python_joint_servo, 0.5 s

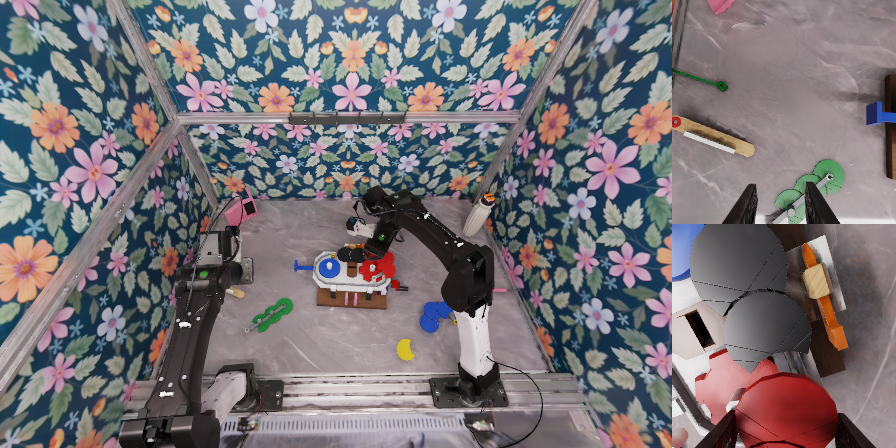R joints 30 122 119 -79 -5 -32, 378 -70 142, 6 15 -99, 89 -46 -1, 59. L joints 4 59 61 -54 2 1, 275 318 216, 59 2 -80, 3 -100 -1, 31. Camera -119 62 883, 64 -1 -77, -1 -100 0
right.servo_j([0.526, 2.132, 2.085, -1.370, -0.082, -0.551])
right.gripper.move(0.059)
left.servo_j([0.074, 1.022, 1.056, -0.946, 0.029, 0.023])
left.gripper.move(0.031)

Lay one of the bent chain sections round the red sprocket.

right.servo_j([0.526, 2.118, 2.087, -1.366, -0.087, -0.552])
right.gripper.move(0.052)
left.servo_j([0.082, 1.016, 1.049, -0.971, 0.055, 0.042])
left.gripper.move(0.032)
